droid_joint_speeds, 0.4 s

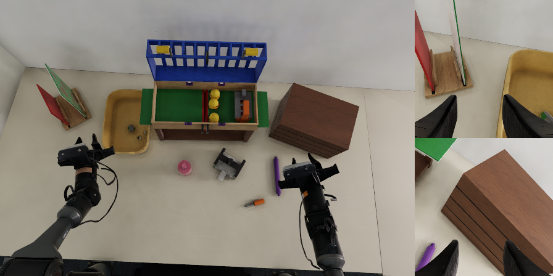R joints -2 76 -40 -30 1 -3, 377 -308 200, 83 -4 -56, 27 -84 46, 40. L joints 1 97 -34 -27 -34 17, 415 364 142, 86 28 -43, 30 -95 -2, 39. Camera 195 -3 1002, 28 -2 -96, 5 -100 3

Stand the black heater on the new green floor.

[0.03, 0.17, 0.18, -0.02, -0.53, -0.12, 0.59, -0.33, -0.09, 0.21, -0.07, -0.14, -0.03, 0.60]
